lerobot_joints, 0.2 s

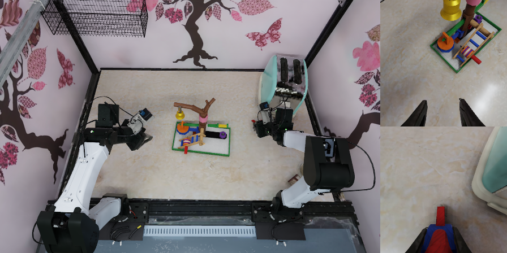R joints -2 95 38 7 -16 -16, 387 -280 39, 65 23 -73, 32 -95 -1, 32. L joints -2 64 52 -48 30 40, 259 208 180, 43 -51 -74, -77 -64 0, 41. Camera -120 42 918, 49 0 -87, 0 -100 0
{"right_j1.pos": -2.3, "right_j2.pos": 95.4, "right_j3.pos": 38.4, "right_j4.pos": 7.4, "right_j5.pos": -15.6, "right_j6.pos": -15.8, "right_grip.pos": 34, "left_j1.pos": -2.1, "left_j2.pos": 63.7, "left_j3.pos": 52.3, "left_j4.pos": -48.5, "left_j5.pos": 29.8, "left_j6.pos": 40.1, "left_grip.pos": 44}

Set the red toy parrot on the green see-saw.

{"right_j1.pos": 0.6, "right_j2.pos": 89.5, "right_j3.pos": 43.4, "right_j4.pos": -5.7, "right_j5.pos": -11.4, "right_j6.pos": -11.9, "right_grip.pos": 0, "left_j1.pos": -2.1, "left_j2.pos": 63.7, "left_j3.pos": 52.3, "left_j4.pos": -48.5, "left_j5.pos": 29.8, "left_j6.pos": 40.1, "left_grip.pos": 44}
